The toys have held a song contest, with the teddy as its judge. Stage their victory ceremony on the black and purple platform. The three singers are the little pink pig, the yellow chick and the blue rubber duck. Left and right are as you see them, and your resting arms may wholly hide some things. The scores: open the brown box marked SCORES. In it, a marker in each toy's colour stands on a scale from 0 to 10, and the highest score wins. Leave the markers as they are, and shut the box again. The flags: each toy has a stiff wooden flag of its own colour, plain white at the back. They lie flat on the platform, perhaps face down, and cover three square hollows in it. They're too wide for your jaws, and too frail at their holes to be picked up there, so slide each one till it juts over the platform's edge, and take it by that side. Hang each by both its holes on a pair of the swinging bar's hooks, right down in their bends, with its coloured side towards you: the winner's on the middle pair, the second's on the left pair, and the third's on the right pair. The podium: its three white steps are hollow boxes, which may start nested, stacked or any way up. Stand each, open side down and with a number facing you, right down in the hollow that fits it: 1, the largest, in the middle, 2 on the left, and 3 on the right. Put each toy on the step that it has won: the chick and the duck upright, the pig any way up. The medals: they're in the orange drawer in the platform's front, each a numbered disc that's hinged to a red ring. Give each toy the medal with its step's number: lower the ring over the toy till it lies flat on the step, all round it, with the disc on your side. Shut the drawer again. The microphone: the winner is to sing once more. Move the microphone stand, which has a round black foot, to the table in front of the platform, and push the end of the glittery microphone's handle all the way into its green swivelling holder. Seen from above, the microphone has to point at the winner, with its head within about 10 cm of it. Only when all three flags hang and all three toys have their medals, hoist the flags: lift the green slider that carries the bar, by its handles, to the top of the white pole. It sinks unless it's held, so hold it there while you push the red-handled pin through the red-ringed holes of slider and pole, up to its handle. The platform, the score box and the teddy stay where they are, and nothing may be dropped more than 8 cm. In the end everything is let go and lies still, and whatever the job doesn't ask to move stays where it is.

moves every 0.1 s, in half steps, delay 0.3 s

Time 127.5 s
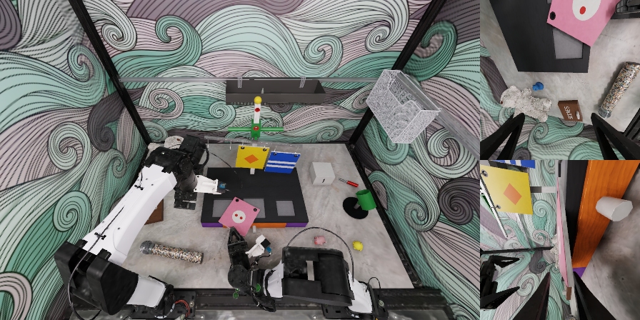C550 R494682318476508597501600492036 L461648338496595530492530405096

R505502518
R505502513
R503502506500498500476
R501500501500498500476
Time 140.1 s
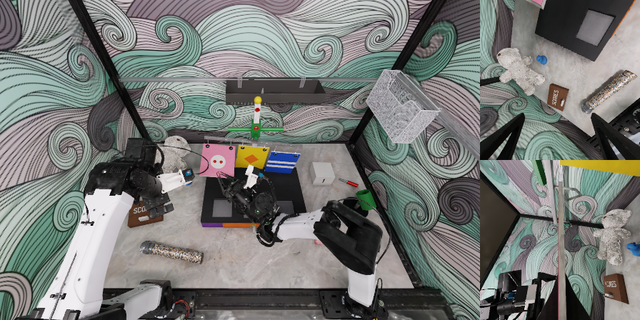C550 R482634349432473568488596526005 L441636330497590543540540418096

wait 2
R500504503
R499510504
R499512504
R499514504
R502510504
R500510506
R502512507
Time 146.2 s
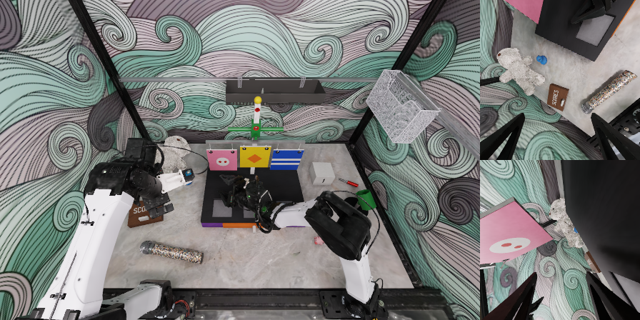C550 R480666358423516562486590458075 L441636330497590543540540418096

R499494477
R499494477
R499494477
R499494477
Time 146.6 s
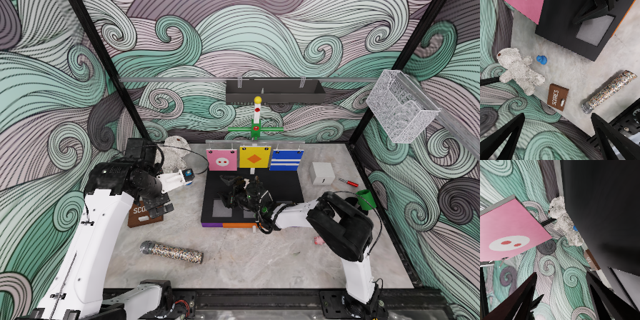C550 R480665357422516561486590458075 L441636330497590543540540418096

R499494477
R500494483
R501494490
hold
R503506500
R503506500
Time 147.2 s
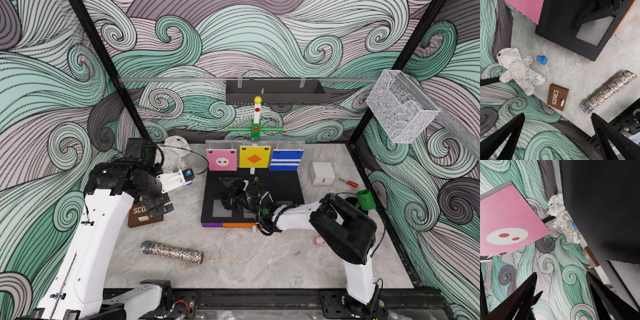C550 R479664355421517559487589457075 L441636330497590543540540418096

R503504500
R503504500
R503504500
R503504500
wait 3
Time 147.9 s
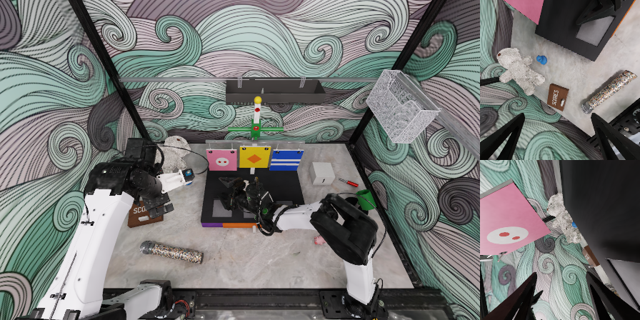C550 R480664354421518559488589457075 L441636330497590543540540418096

hold
R548492488502494483500
R596484472506490464500
R633474461509486450505
R648468470513484446505
R646490465510482438505
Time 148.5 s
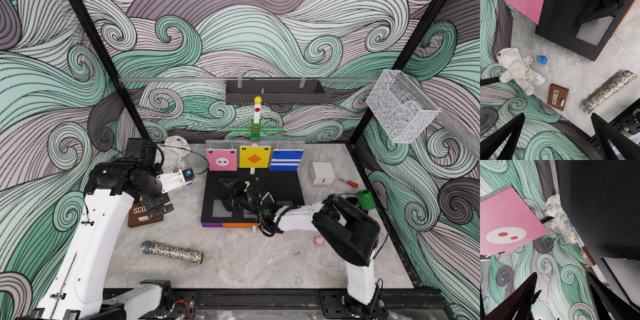C550 R481665353422520559489589456075 L441636330497590543540540418096

R645520455503478431500
R645540455498476426500
R648546458497476425500
R646552468495476427505
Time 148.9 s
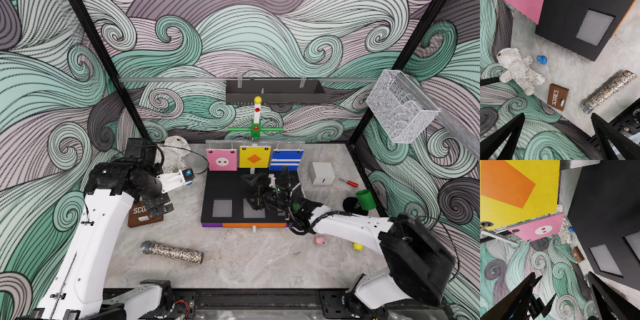C550 R506652348425533558512593464081 L441636330497590543540540418096

R642548475495476427505
R636538494497474431505
R633530505498472432500
R629532521500472434500
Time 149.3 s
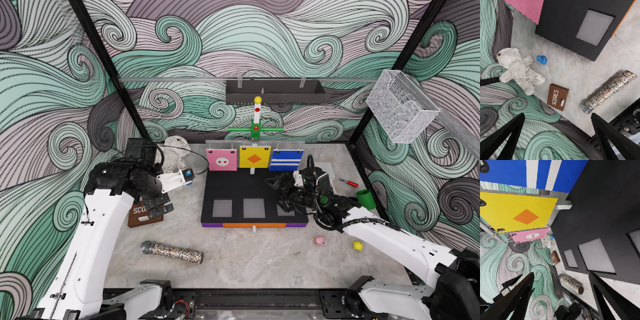C550 R530653344436554555543584468084 L441636330497590543540540418096

R627538529498470435500
R623552548497472434500
R625556561497474434500
R624556576498474435506
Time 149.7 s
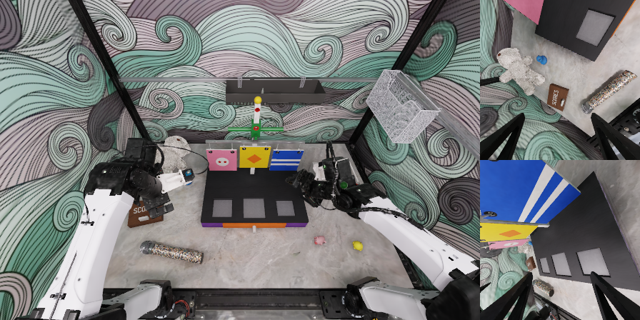C550 R552654348452570553569567474088 L441636330497590543540540418096

R624554588501474435506
R625552595501476435506
R625552597501478435500
R624550596501480438500
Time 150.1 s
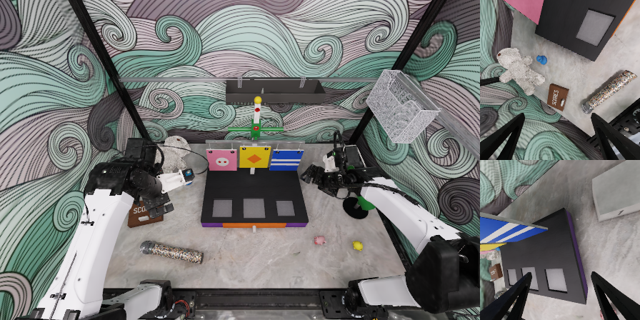C550 R571660359471581550588543482092 L441636330497590543540540418096

R624550596503480439500
R588546576503486456500
R557544557502490472500
R526530533500494486500
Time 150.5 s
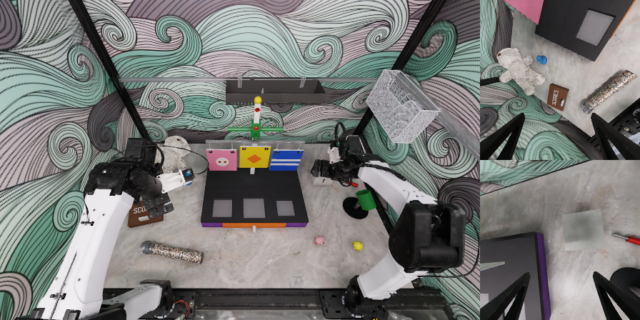C550 R586666372489586550598519490096 L441636330497590543540540418096

R518518525501496493500
R515512519
R513512518
R512514514
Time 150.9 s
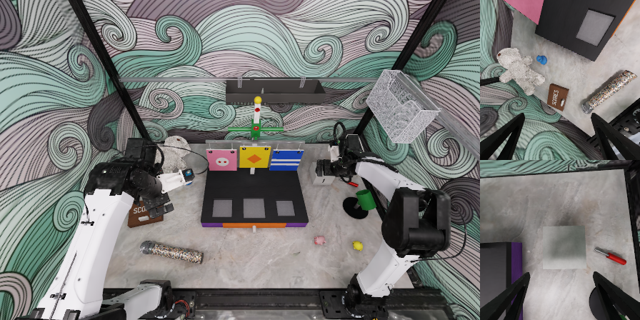C550 R596672380500586551600502497096 L441636330497590543540540418096

R513514512
R513514512
R513514512
R513516512
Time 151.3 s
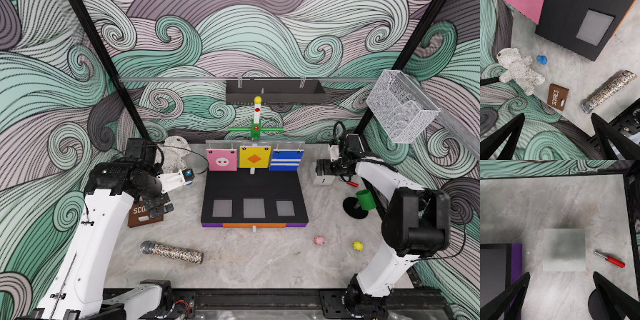C550 R596672381501585552600501498096 L441636330497590543540540418096

R512516511
R512516511
R512516511
R512516511
R512516511
R512514508
R512510508
R512508508
R512510508
R512510508
